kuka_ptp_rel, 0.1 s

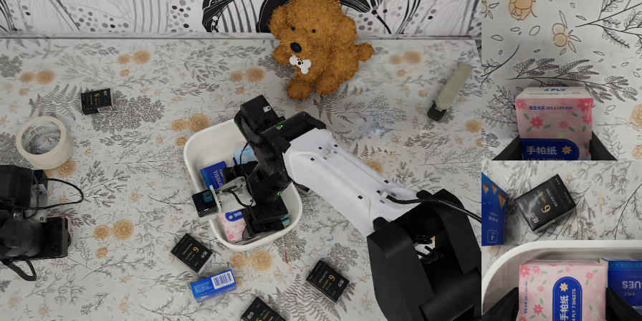R joints 32 122 93 -57 -26 -80, 315 -23 55, -18 40 -90, 92 39 -1, 81. L joints 2 88 40 -30 1 -4, 273 315 14, 23 2 -97, 10 -99 0, 47. Camera 52 -39 808, 44 2 -90, 2 -100 -1

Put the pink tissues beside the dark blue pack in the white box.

R: PTP_REL {A1 0.00, A2 -0.73, A3 2.53, A4 -3.26, A5 0.01, A6 0.04}
R: GRIP(80.4)
L: PTP_REL {A1 -0.19, A2 -0.45, A3 0.52, A4 -1.14, A5 -0.28, A6 -0.16}
L: GRIP(29.7)
